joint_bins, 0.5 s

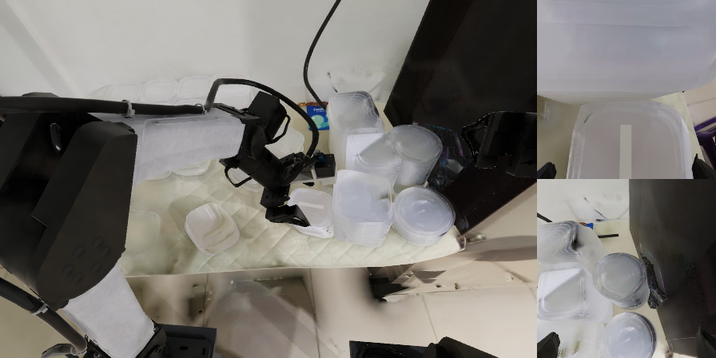R joints -18 53 65 -49 -16 -10, 278 -271 297, 82 2 -58, 2 -100 -2, 92. L joints -26 104 67 -39 42 66, 284 -29 84, -11 -68 -73, -99 13 3, 91. Camera 1 14 568, 57 6 -82, 8 -100 -2

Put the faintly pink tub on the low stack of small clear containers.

128 128 128 128 128 128 255 137 116 163 72 131 139 255
